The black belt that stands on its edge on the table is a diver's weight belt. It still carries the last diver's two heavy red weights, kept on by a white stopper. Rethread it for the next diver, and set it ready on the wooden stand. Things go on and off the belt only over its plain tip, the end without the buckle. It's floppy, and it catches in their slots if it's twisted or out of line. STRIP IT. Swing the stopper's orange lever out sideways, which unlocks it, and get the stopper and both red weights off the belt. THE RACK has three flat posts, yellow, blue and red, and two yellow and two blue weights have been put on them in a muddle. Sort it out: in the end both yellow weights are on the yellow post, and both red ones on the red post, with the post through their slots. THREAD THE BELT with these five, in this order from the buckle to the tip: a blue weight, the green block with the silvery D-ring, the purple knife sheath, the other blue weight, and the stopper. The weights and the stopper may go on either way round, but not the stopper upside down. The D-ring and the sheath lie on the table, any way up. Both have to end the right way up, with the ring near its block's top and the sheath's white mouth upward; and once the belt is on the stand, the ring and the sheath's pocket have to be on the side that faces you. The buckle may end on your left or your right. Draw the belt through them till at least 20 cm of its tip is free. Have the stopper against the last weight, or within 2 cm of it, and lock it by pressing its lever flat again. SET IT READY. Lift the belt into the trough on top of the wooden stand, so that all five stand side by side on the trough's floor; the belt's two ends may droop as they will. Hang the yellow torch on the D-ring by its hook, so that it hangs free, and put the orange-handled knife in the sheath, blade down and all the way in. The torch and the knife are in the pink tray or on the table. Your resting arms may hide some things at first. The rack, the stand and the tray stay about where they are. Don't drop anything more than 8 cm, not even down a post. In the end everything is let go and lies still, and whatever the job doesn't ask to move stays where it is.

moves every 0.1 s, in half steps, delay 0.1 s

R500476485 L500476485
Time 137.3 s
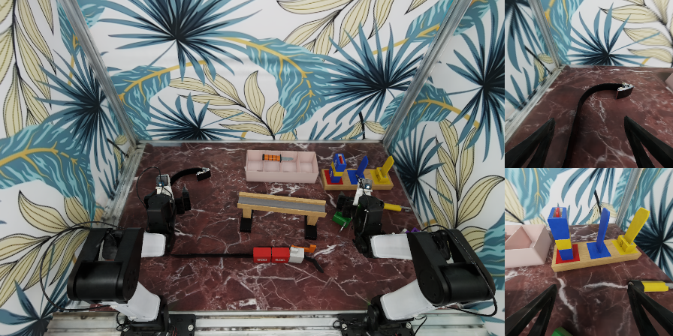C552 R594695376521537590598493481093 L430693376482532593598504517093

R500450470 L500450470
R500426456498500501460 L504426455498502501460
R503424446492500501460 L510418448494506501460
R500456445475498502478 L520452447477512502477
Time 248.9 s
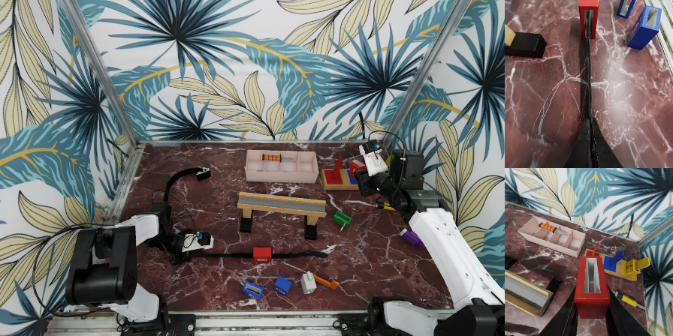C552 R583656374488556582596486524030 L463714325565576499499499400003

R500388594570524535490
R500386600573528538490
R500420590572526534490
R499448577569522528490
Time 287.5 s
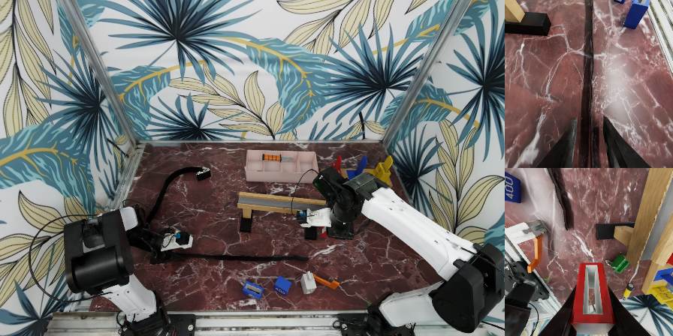C552 R563678335507599512514487598030 L448713325566575499499499400035

R503438523514514518490 L528498499
R507442530516518521490 L554496498
R507450530514518522490 L555496500
R501454537522518525490 L564492507
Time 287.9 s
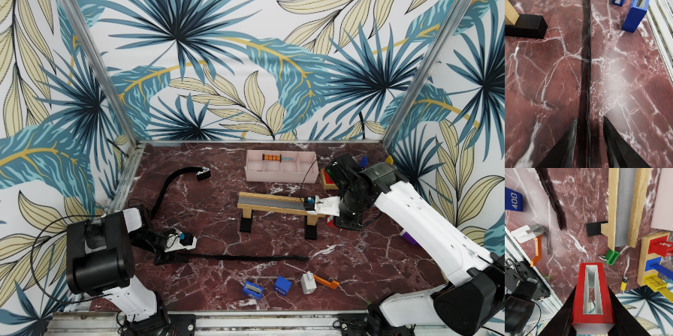C552 R565670338502599517522483596030 L452713324566575496497498400035

R497466538523518527490 L569492513503494501500
R494472542524518529490 L575494511503494501500
R494472555528520529490 L583492514504492500500
R492472560532520532490 L582492518504488500500
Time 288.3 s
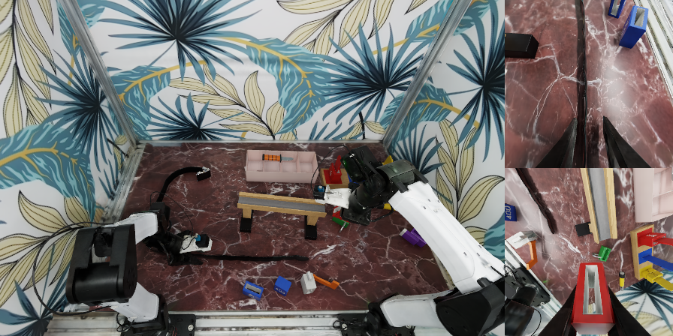C552 R568666341497597524532478592030 L464713323565576494495497400035

R490474561532518532490 L581492519506488499500
R489474564532520534490 L582490523506488499500
R488472567532520534490 L583492525506488499500
R486470567534518533490 L579492526506488499500
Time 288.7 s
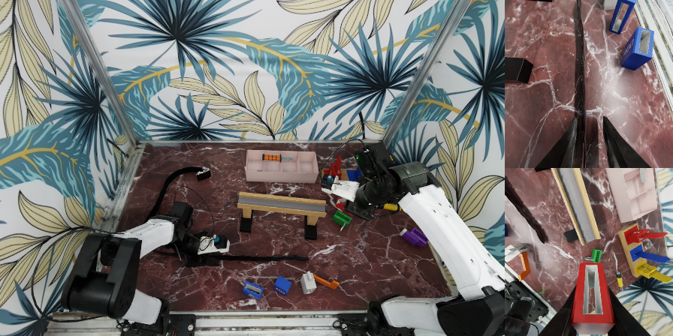C552 R571663346491593534546473585030 L479712322565575493494496400035

R488466571537518534490 L580494528508486503500
R488462573539520535490 L582496527510486507500
R488460573539518535490 L578496529510486507500
R488454577542520536490 L582496536510484509500
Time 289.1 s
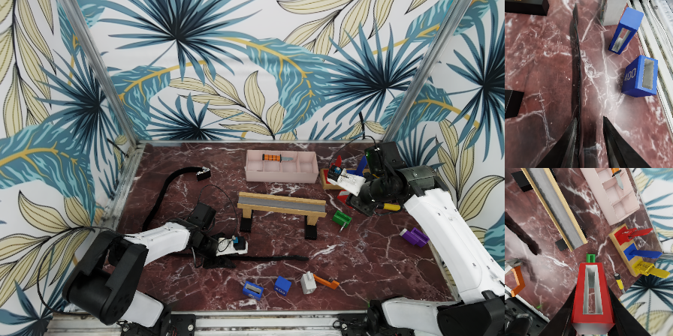C552 R573662351487590542556471578030 L490712320564576491494494400035

R487450580544520535490 L587494543512484508500
R487448580544518535490 L590490546514486507500
R488444582547518536490 L592488545517484508500
R491440585548518535490 L593490542515484509500
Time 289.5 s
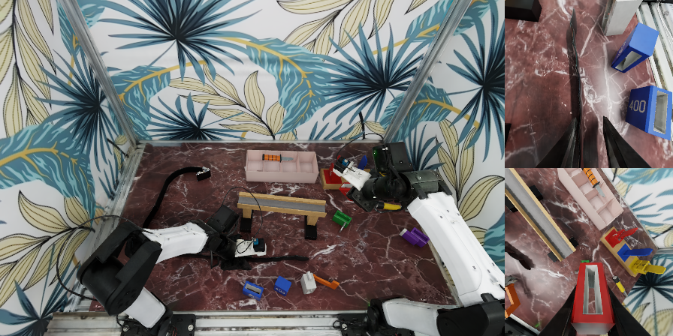C552 R575661357484584552568471567030 L504713320559580491496492400035

R491436583550518535490 L589488539516486506500
R491430585552518534490 L592490540514486507500
R491424585555518535490 L594490539514484507500
R493422584555518535490 L594488535514486507500
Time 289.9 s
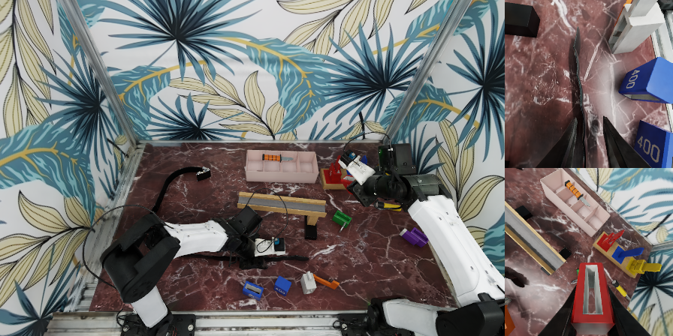C552 R576660362483578560577472557030 L515714321555583493497493400035

R498414590558520538490 L589490529514486507500
R501408596563524540490 L584492526512486508500
R503400601566526541490 L560494526511488506500
R504394603571528541490 L535492526512490501500
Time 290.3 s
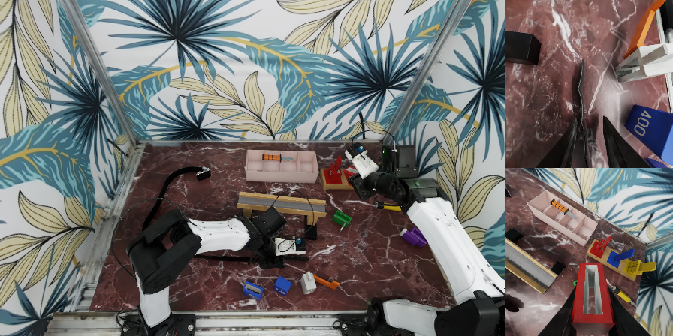C552 R578659370484568571588477542030 L530714321551586495500494400035

R507406606573530542490 L513492525511490500500
R512426606575532541490 L510490522511492500500
R514458601569530537490 L512490523512494497500
R515476594567528534490 L514490522512494497500
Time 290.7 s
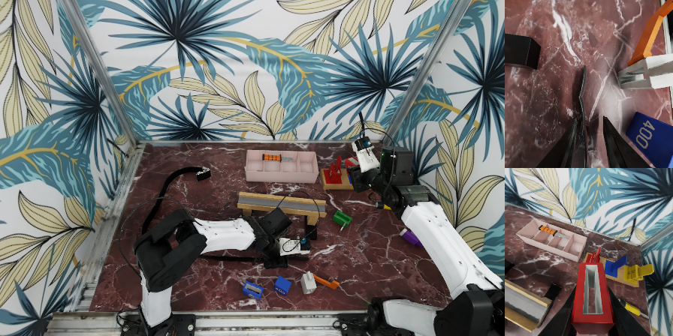C552 R580661378488555583596485524030 L530714322549587496502494400035

R510460583565522528490 L516488521511496495500
R509446575568518525490 L516488517509498496500
R505426572569514522490 L515488513507498495500
R504420568570512520490 L510494507
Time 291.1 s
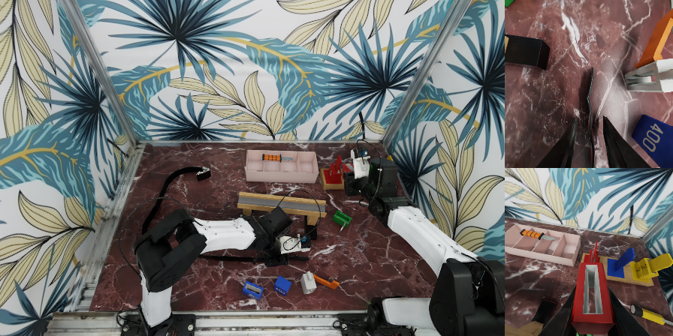C552 R582673384493550586599492513030 L531713325550586501504499400035

R502422560565510517490 L504498500
R502418549559508515490 L501500497
R500416544557506514490 L500502496
R499412542556506513490 L498502496
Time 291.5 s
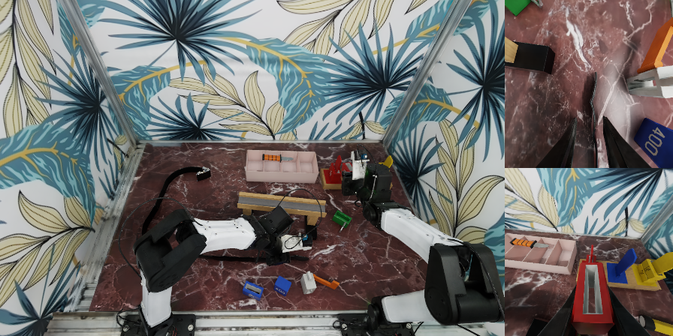C552 R584677388496544590600495507030 L532713325551586502504500400035

R498416540556506513490
R499422538551504512490
R497424534551504511490
R497424534551504511490
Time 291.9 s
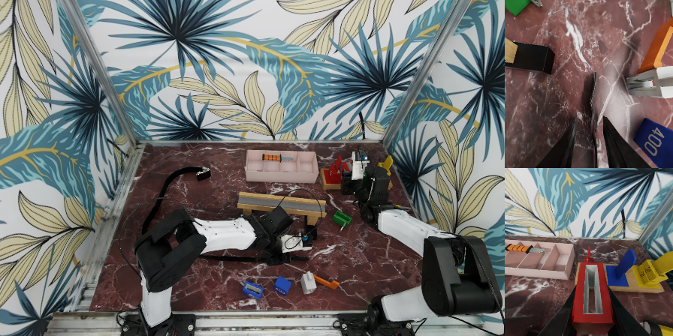C552 R584679390498540591600496504030 L532713325551586502504500400035

R497418532551502511490
R498414529548502509490
R494408527548500509490
R493406525547500508490
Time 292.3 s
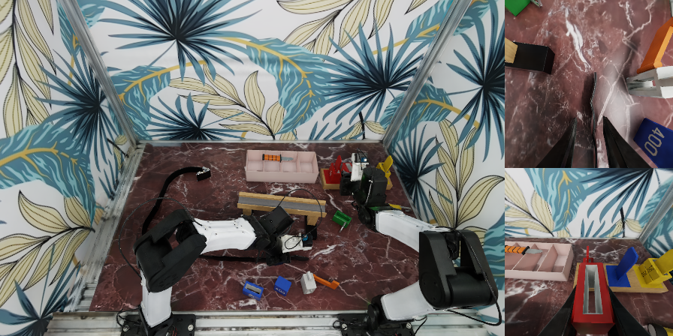C552 R585680391499539592600497502030 L532713325551586502504500400035

R493408525547500508490
R494412522544500507490
R494414522542500506490
R496418521539500505490
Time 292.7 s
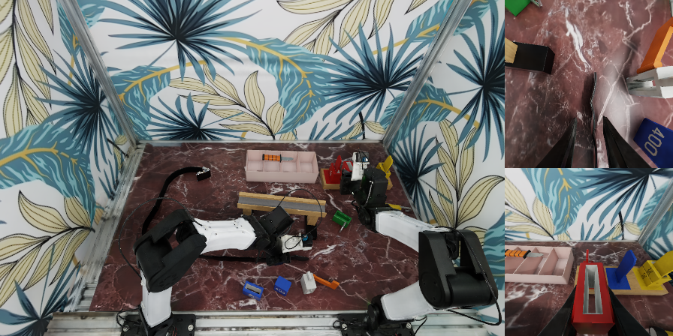C552 R585679391499536593600499502030 L532713325551586502504500400035

R496420521537498505490
R495426519534498503490
R496434517531498502490
R497444512527498501490
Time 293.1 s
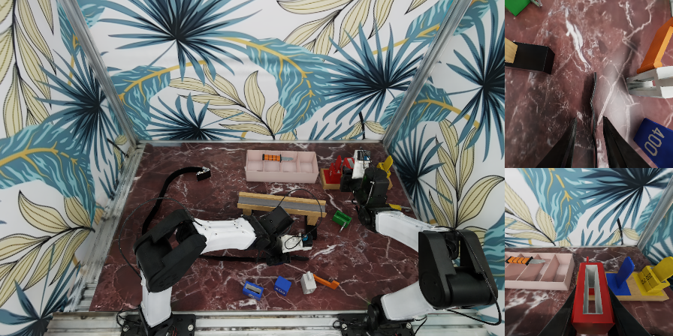C552 R585675392499529596600500501030 L532713325551586502504500400035

R496452511522498501490
R497462508518498501490
R498472505513500501490
R500480504509500500490
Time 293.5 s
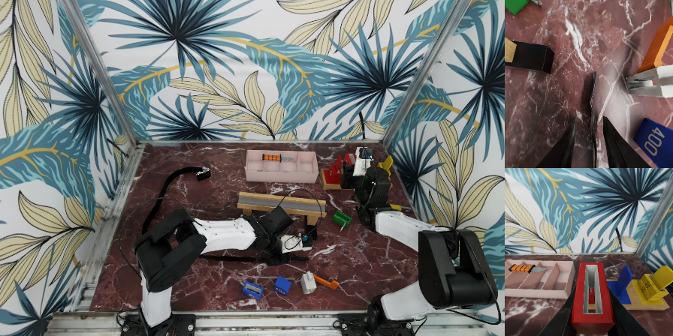C552 R585671394499522597600500501030 L532713325551586502504499400035

R499490503
hold
hold
hold
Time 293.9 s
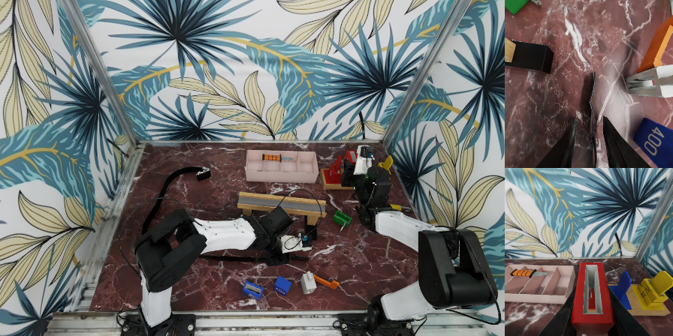C552 R585669394499519598600500501030 L532713325551586501504499400035

hold
R498484514 L520500500500498500500
R497464528 L538502501500494500500
R496470550 L549502502500494500500
R494476562 L552498510504492498500
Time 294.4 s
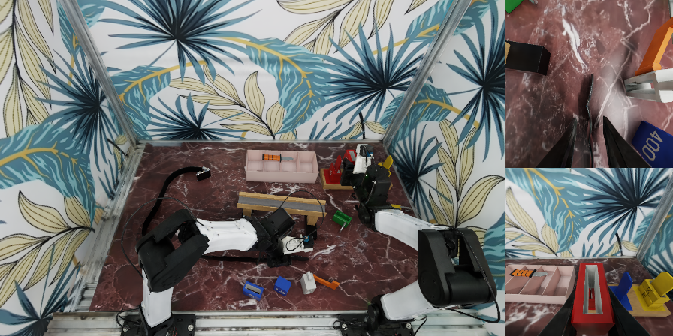C552 R584667397498519598600500502030 L535714323550586500504497400035

R495492557 L542492516505490498500
R494506546 L534492518505490498500
R496498535 L528492518505492498500
R496486530 L530494518506492499500
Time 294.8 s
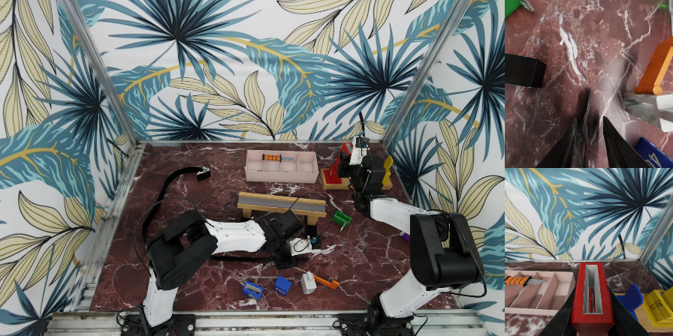C552 R583669404498521598600500502030 L539714323551586500507496400035

R497478528 L530494518506492499500
R499478527504502500490 L531492517508494499500
R499482527 L529494516506494499500
R499482527 L529494516506494499500
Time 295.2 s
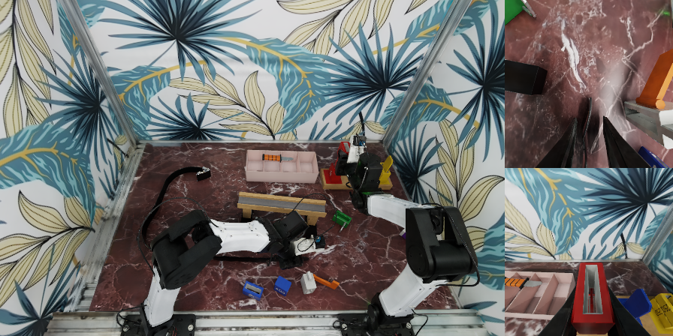C552 R583671407498522598600500502030 L542714323551586501509496400035

R501482526506504499490 L529494516506494499500
R502478525506504499490 L524496516506494499500
R504472520507504501490 L517496514506494499500
R505468515509502500490 L513496514506496499500
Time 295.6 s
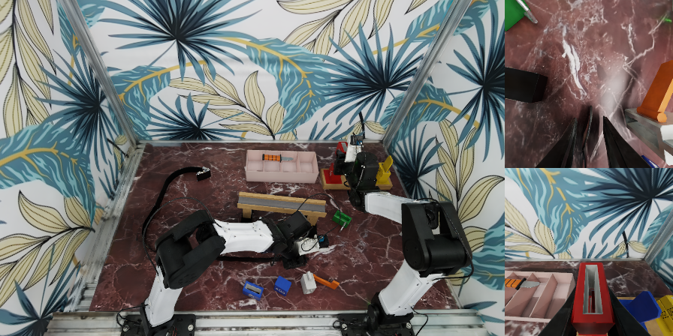C552 R582673409498524597600500502030 L544714323551586502510496401035

R503464512509502500490 L513494514506496499500
R505466511509502500490 L513494514506498499500
R505466511509502500490 L513494514506498499464
R505466511509502500490 L512494512506498499464
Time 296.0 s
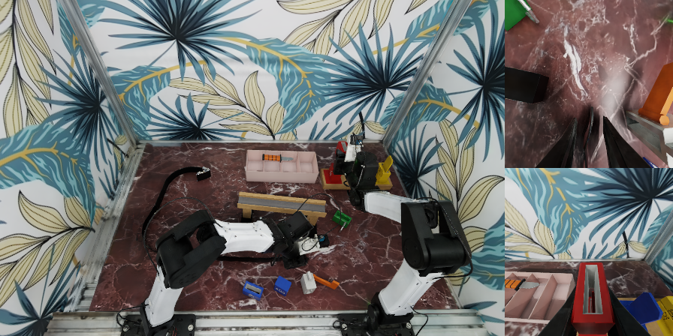C552 R582673409498523597600500502030 L545714324551586503511497401025

R505470511507502501490 L505498507504498500485
R503478507 L503500503
R503490503
hold
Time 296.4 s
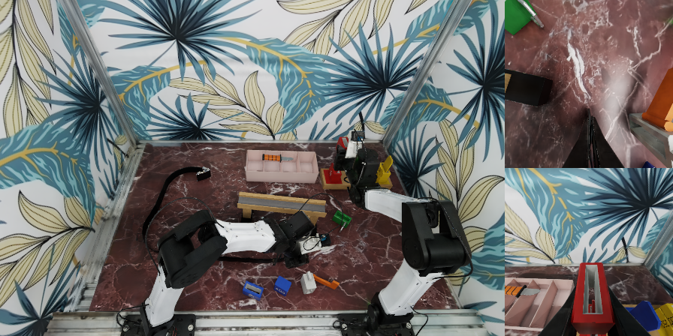C552 R582669411498519598600500502030 L545714325551586505512499401004

hold
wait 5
L500498500499500498526
L500498500499500498526
L500498500499500498519
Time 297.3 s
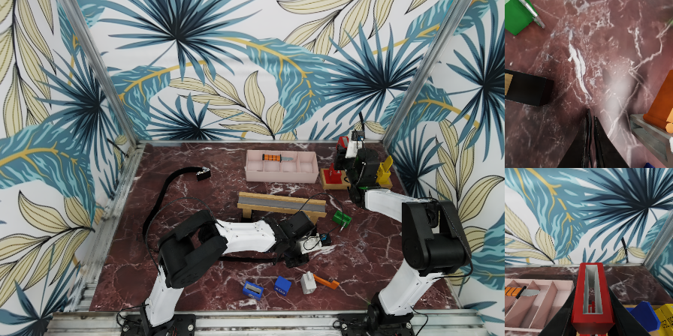C552 R582669411499519598600500501030 L546714325551586506512499401019

hold
hold
hold
hold
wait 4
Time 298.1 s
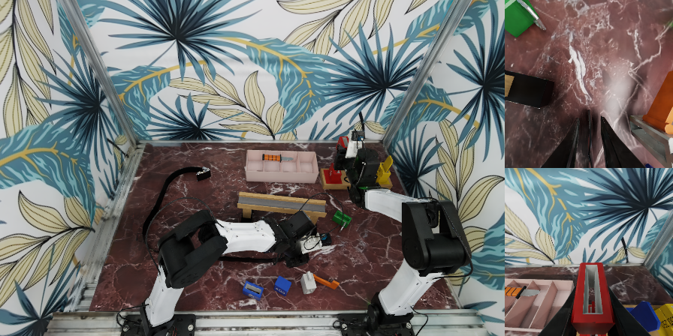C552 R582669411499519598600500501030 L546714325552585506512499401029

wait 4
R502504499502500499490
R505510498504502500490
R505512498
R505512498
R505512498
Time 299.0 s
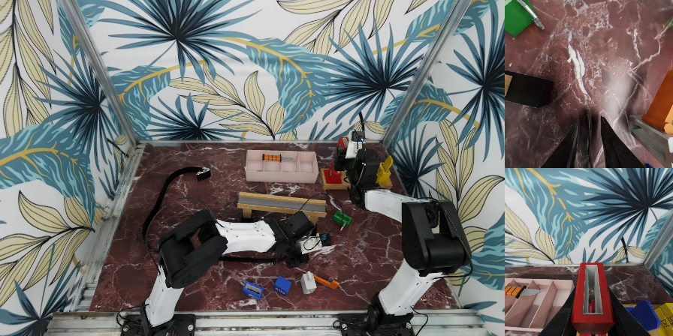C552 R582669411499519598600500501030 L546714325551586505512499401029

R506510499
R506512499
R506512499
R506512499
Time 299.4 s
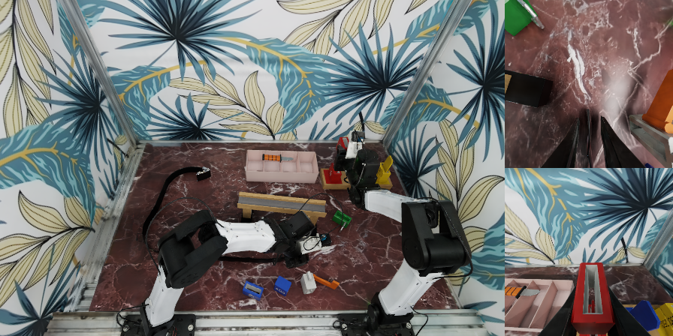C552 R582669411499518598600501501030 L546714325551586505512499401029

R504512500
R504510500
R503506501
hold
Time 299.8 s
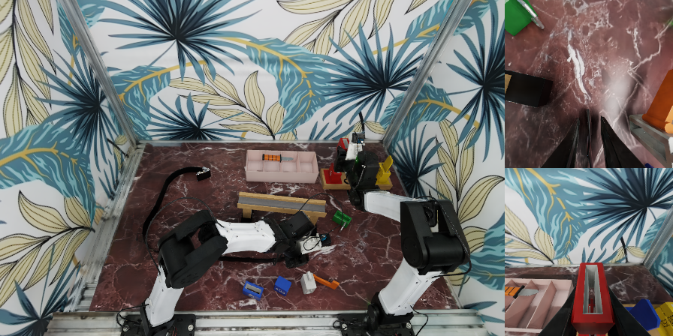C552 R583670411499518598600501501030 L546714325551586505512499401029

hold
hold
hold
hold
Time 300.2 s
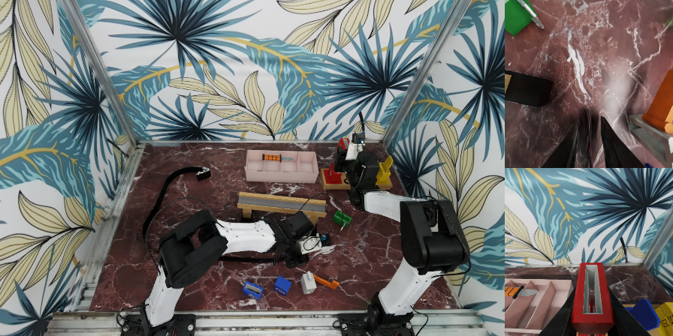C552 R583670411499518598600501501030 L546714325551586505512499401029

hold
R500514500 L491476500
R501528502 L482456499
R500538500 L464436507501504497500
R500544500 L449430514499510494500
R501528497 L452454515498508496500
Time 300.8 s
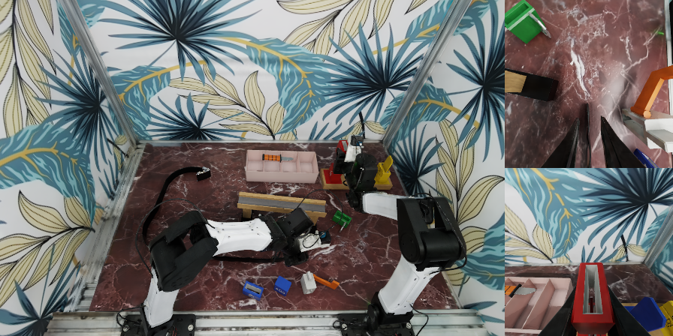C552 R583676411499519598600500501030 L543705326555584506511499401029

R500520500 L444470516498514495500
R500516500506500499490 L438480514499520492500
R501516502507500501490 L439482511498522490500
R500532500 L440468522500522485500
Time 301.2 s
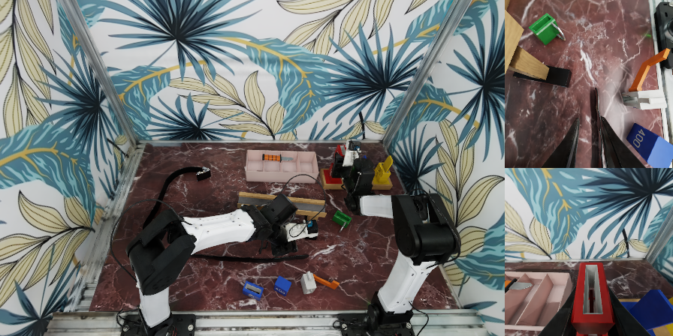C552 R583680411499518598600500501030 L533700330558581503508498400029

R501542497 L443460521501526482500
R499538498 L449464514500526485500
R499532498 L444466512499528483500
R500524500 L441466511499530483500
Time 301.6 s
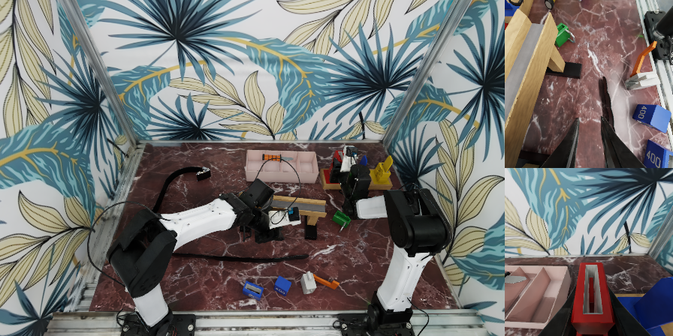C552 R583687411499520598600501501030 L525694336565576500502499400029

R500514500 L447468508497528484500
R500504500 L450466507497528484500
L456460504498528481500
R501502497 L475462502502522484500
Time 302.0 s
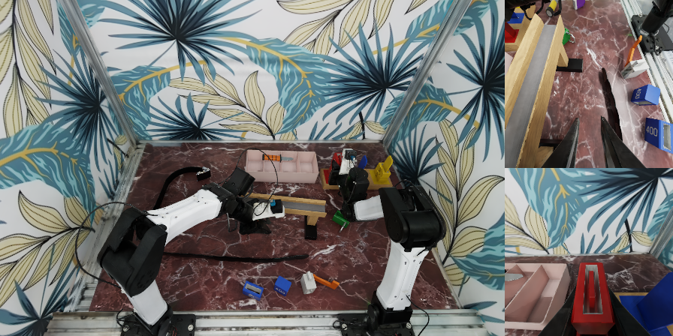C552 R583690411499517598600501501030 L515690340569572494494497400029

R501504497 L490472498501516488500
R501504497500500500524 L503482488501514493500
R501506497499500498524 L507484490499510494500
R499506498497500499521 L507484495500508496500
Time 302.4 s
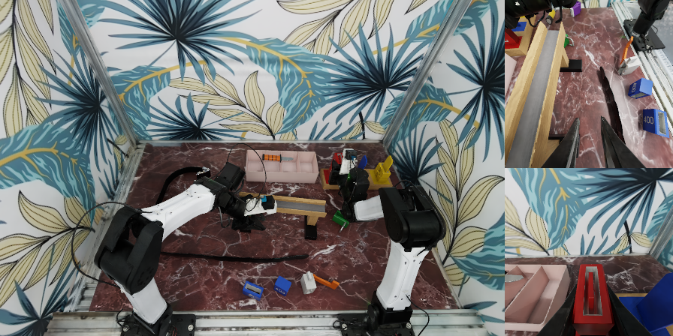C552 R583685412499509600600501501052 L511688340572569490489498401029

R499540494482500499500 L507484497500506496500
R499556494475500498500 L506486499500506496500
R499558494475500498500 L504494498
R500554465475500498500
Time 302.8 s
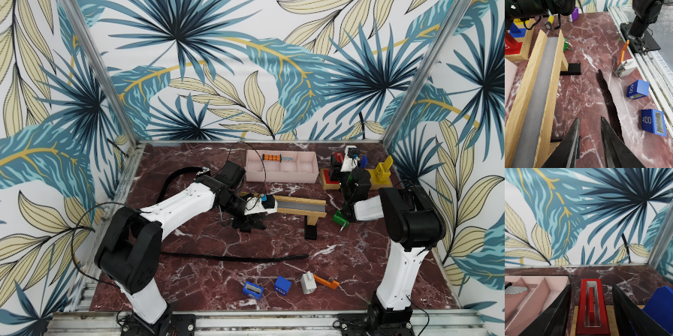C552 R583683412499506600600501501052 L512686340573568489486499401029

R499546439477500497500 L500504500
R501540412477494497534 L500506500
R500526406481486497534 L501506502
R499524413485480496517 L501506502
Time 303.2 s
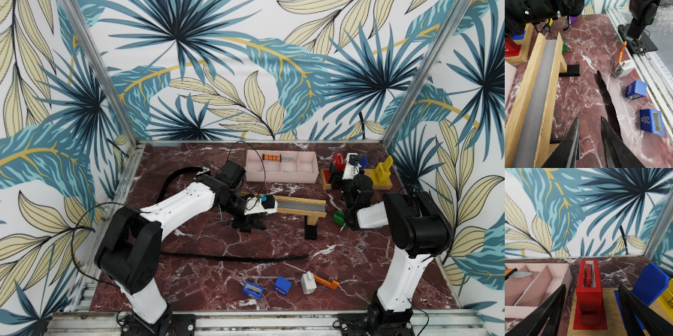C552 R584686403499512599600501501077 L512686340573567488485499401029

R500530415485474496500 L501506502
R496534412484468494500 L501506502
R491532406484462494500 L501504502
R485526430487466495500 L501504502
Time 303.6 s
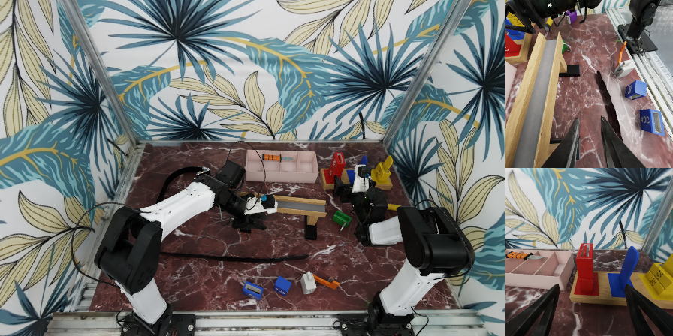C552 R587686389492515598600501508086 L512686340573567488485498401029

R479530428486464493500 L501504502
R478540420482462495500
R485548402478460494500
R481546423479466496500
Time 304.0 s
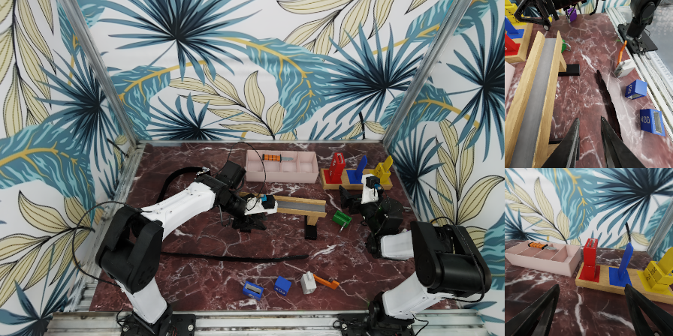C552 R589685376478515596597498522086 L512686340573567488485498401029

R476548421479462496500
R475556413475458498500
R482558394472458497500
R477552418476464500500
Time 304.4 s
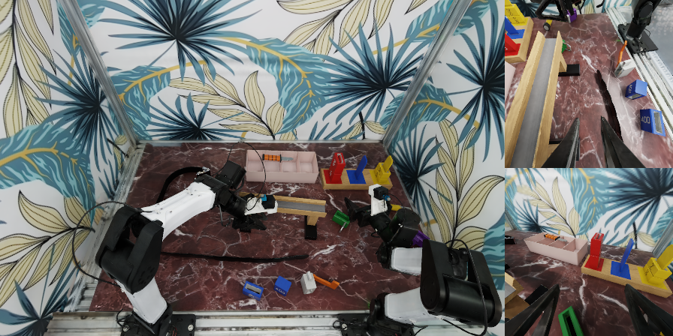C552 R590685368469517593594495533086 L512686340573567488485498401029

R469562415472458501500
R470578408469452503500
R476574416470458507500
R470582432473450508500
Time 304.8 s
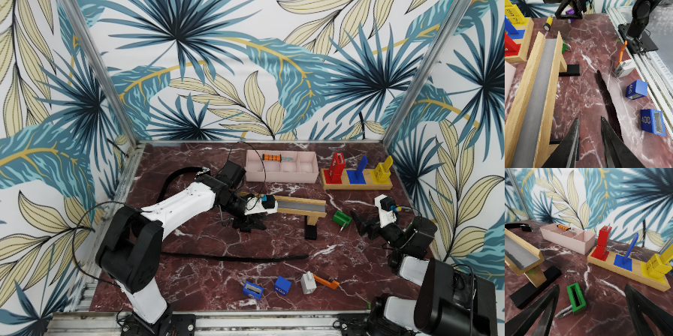C552 R592687358458523588589491545086 L512686340573567488485498401029

R467588449473446508500
R472574462477454508500
R472564466484458509500
R466556467485462511500
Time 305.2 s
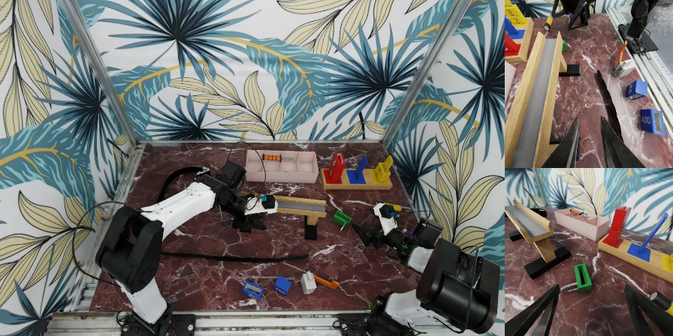C552 R593697354444531577579493561086 L512686340573567488485498401029

R470554472484466514500
R472544471486472513500
R473532468487478515500
R473528468486480517500
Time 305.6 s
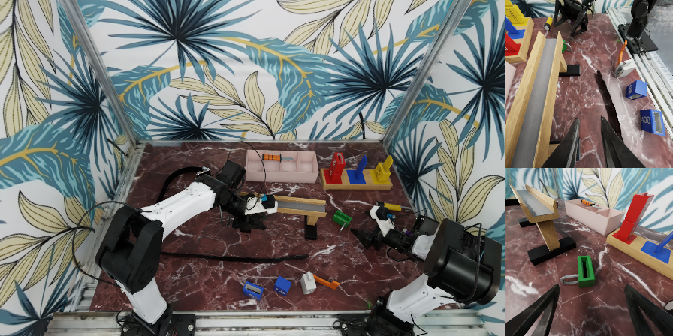C552 R593704355435535568570492571086 L512686340573567488485498401029

R472524471484482518500
R473524473485484520500
R472522471485484520500
R471522469483486521500
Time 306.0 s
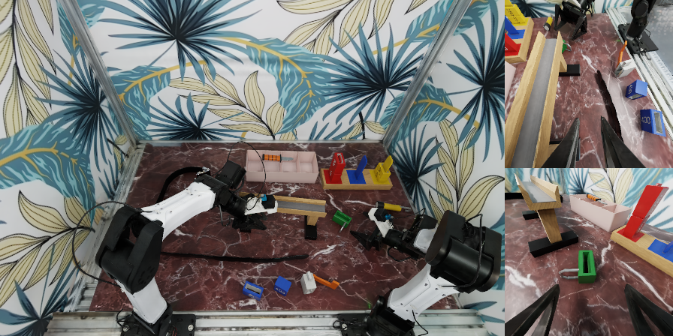C552 R593708355432537563565491576086 L512686340573567488485498401029

R474514470484488522500
R471506469484492522500
R471502469484494522500
R472500471484496524500
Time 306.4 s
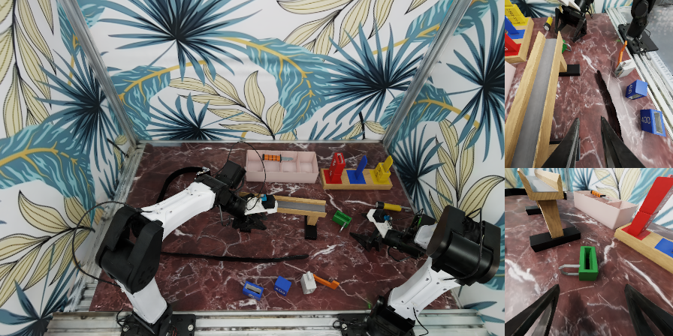C552 R593709355430538560562490578086 L512686340573567488485498401029

R475500472484496524500
R475500472484496524500
R478500475486498522500
R480500478486500517500
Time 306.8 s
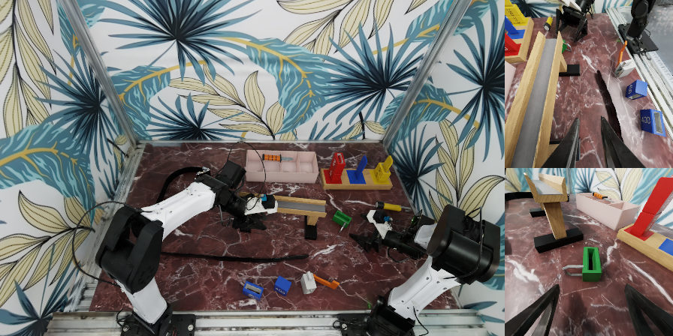C552 R592709354428536559561493579086 L512686340573567488485498401029

R486500482489500514500
R489502485489500509500
R491504489490500507500
R495504493495500502500
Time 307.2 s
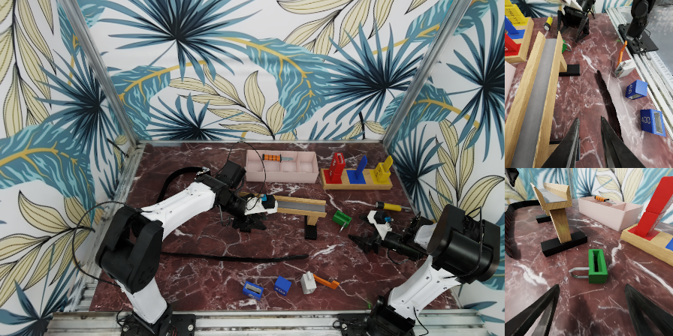C552 R590709352426534557561499579086 L512686340573567488485498401029

R498504496
R498504496
R499504498
hold
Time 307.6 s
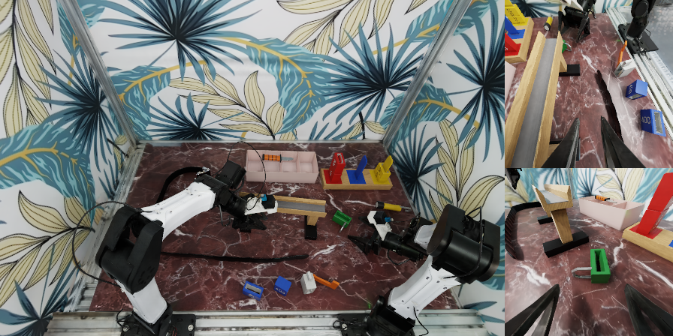C552 R590709351425534557561502579086 L512686340573567488485498401029

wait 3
R493506505
R487510510
R482512514
R481512521
R485512526
